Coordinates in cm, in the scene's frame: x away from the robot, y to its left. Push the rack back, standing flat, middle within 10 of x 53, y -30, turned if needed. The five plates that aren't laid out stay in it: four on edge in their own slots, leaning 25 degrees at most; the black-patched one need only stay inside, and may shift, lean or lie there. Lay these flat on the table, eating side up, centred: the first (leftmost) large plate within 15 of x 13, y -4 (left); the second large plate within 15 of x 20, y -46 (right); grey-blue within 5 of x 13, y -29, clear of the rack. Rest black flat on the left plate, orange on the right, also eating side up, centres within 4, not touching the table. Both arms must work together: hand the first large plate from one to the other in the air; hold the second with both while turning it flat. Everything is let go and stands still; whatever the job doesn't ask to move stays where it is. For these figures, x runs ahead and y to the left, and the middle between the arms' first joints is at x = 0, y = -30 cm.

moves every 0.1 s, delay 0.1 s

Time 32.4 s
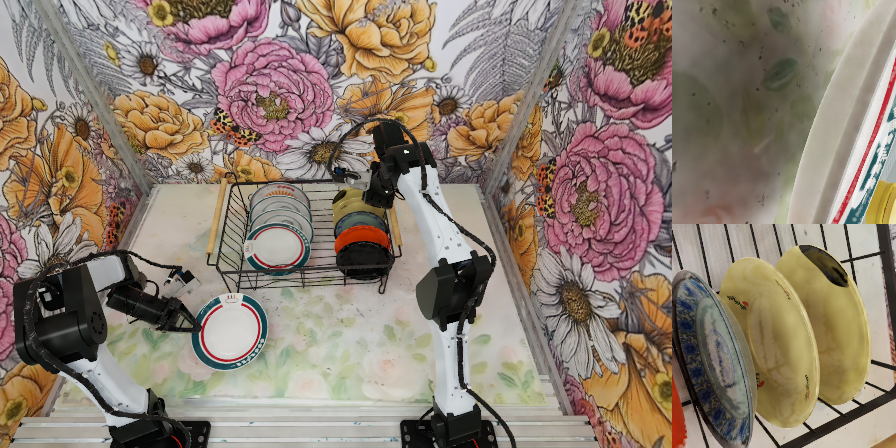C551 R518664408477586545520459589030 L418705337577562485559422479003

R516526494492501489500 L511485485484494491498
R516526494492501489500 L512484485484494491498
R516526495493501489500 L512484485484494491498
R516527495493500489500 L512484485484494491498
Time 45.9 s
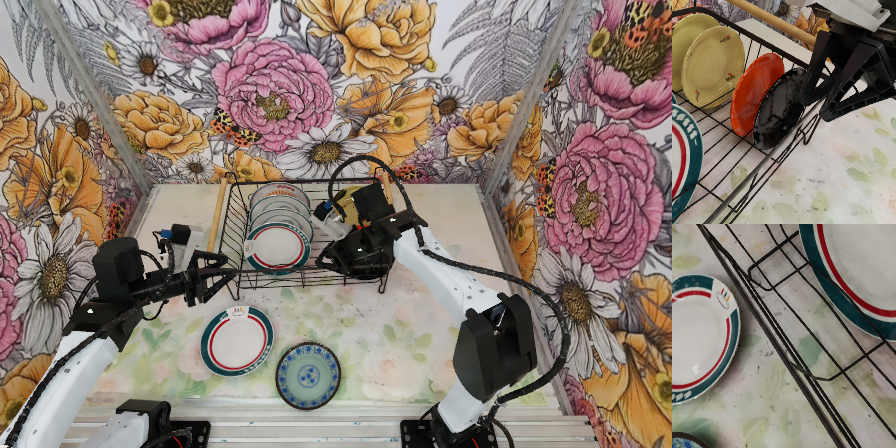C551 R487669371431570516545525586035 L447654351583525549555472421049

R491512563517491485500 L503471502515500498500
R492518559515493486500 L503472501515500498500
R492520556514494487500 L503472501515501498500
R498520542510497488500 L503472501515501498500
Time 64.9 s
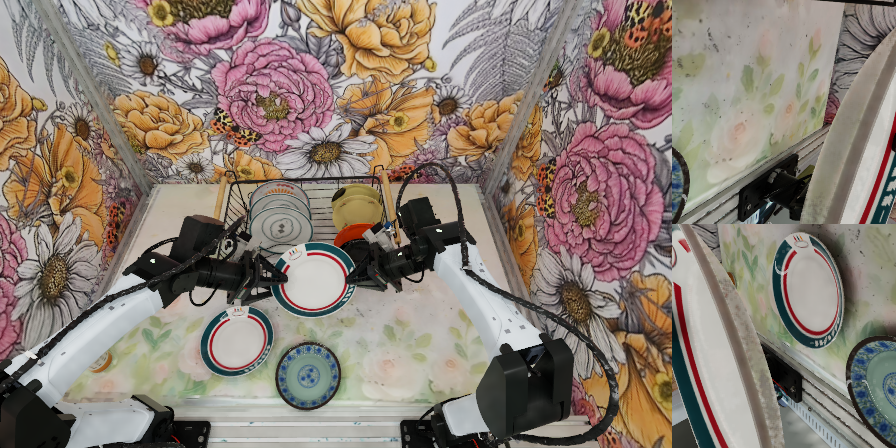C551 R504663347417555499555583496004 L471665345582555512554417513045

R499497497502497502497 L500499499504503500500
R499497497502497503497 L500499499504503500500
R499496497502497503497 L495496498504503500500
R498494497502497504497 L490493497504503500500
R498493496503496505497 L482487495504503500500
R498491495504496506497 L475483493505504500500
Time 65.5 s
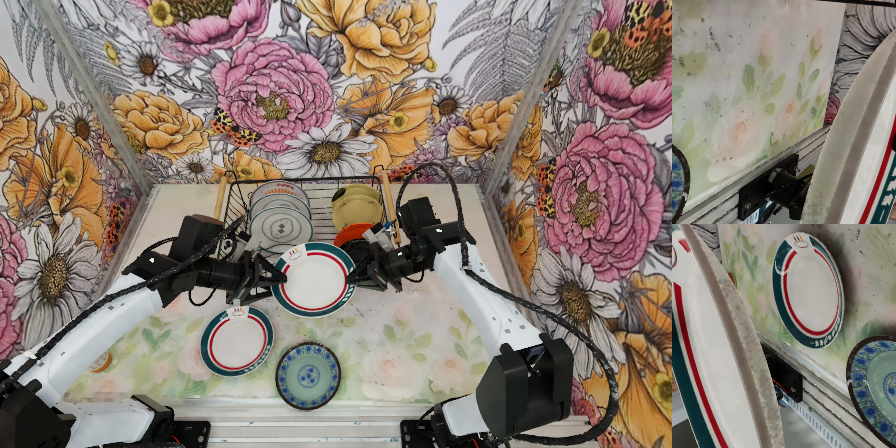C551 R504663347417555499555583495004 L470665345582556513554417514045

R506494489504496507497 L476481490505505499500
R514498484504496507497 L480483486505507499500
R529507475504497507497 L489489485504508499500
R539515465503497506497 L495494488505508500500
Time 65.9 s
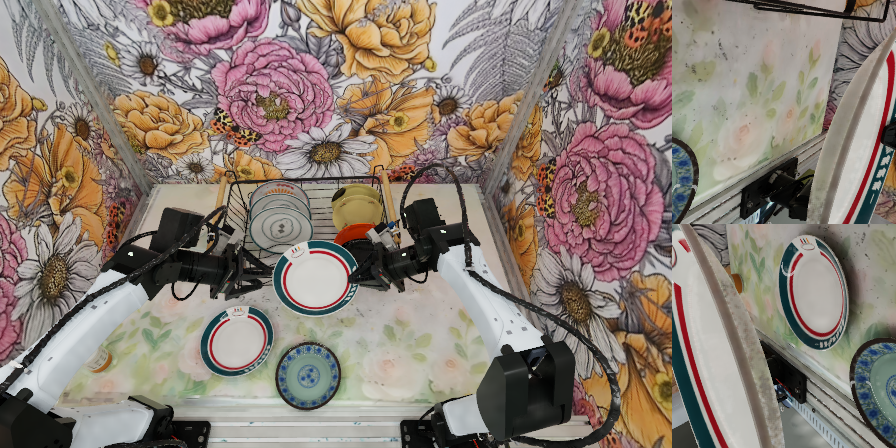C551 R510664346415552502552585496004 L463660346581556514555418514045

R545524460502499505497 L505498495510512503500
R545528458502499504497 L511500502516515506500
R544534460501500503497 L520505514525520512487
R542536462501501502497 L526513522532524518487
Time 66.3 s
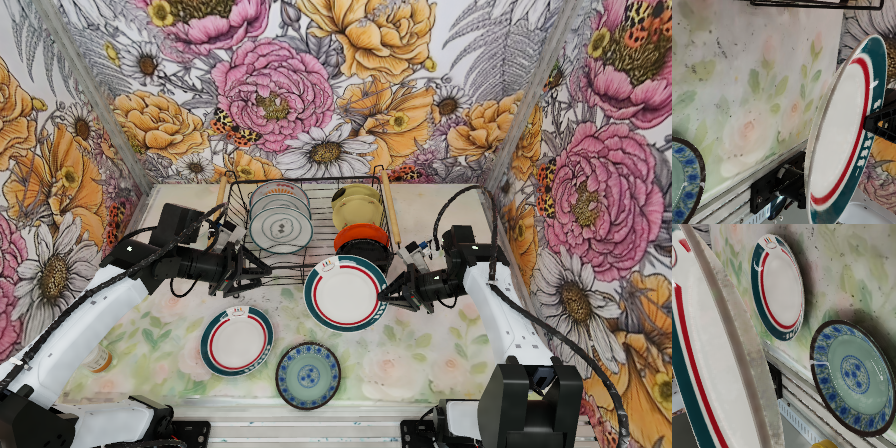C551 R525673340415552508552585493004 L466659347580558512558419502040

R541541466500501502497 L529516530538527521493
R540545469499500500497 L529517534542529523500
R536548472497497500497 L528516536544530524500
R532549473496495500497 L527515537545531525500
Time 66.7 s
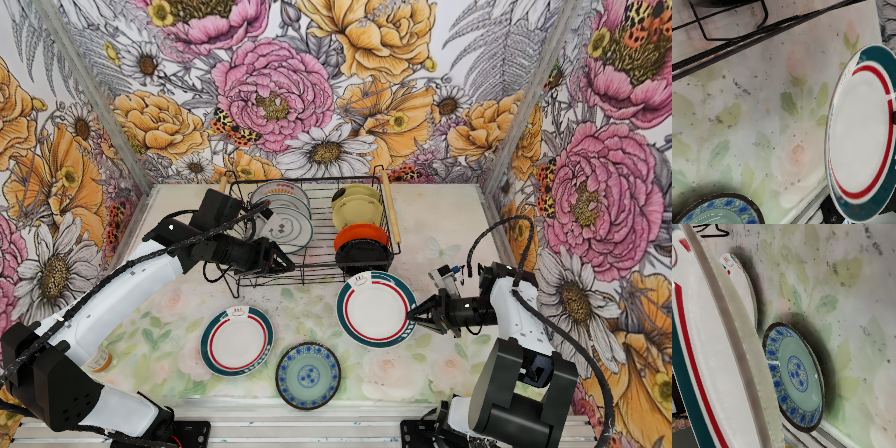C551 R541687336417553518551585488004 L477665356571569513568437462033

R520541474496493501497 L527515538545531525500
R512534475497492501497 L526516539545531526500
R501521477497492502497 L526518539545531527500
R495513478496492503497 L526518540545532527500
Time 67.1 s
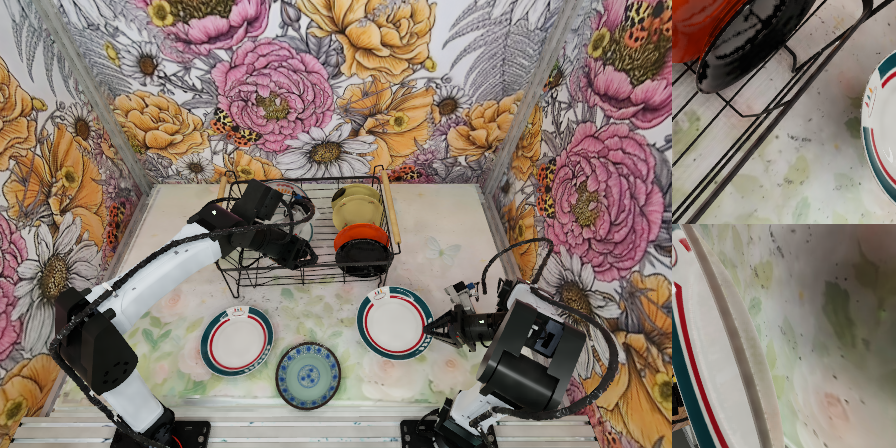C551 R550699335418555517554584489004 L488670367560577522562473426033

R491505478495494504497 L525517538543530525500
R490501478494495505497 L523515536540528523500
R489499478493496506497 L516510529533523519500
R489498478492496506497 L512505524527519514500
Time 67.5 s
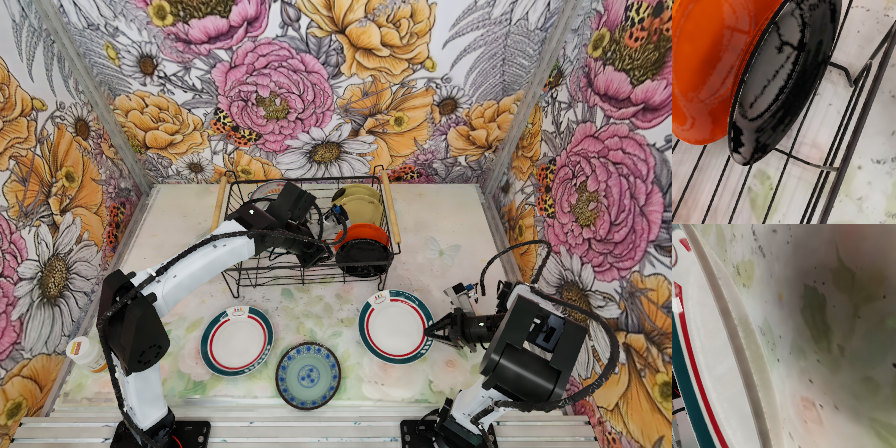C551 R550701335419556517556583493004 L496678376550580533541512410033

R488498477492496506497 L506499517519513509500
R488498477491496506497 L503496512514509506500
R488498477491496506497 L502495508510507504500
R488498477491496507497 L502496506507506502500
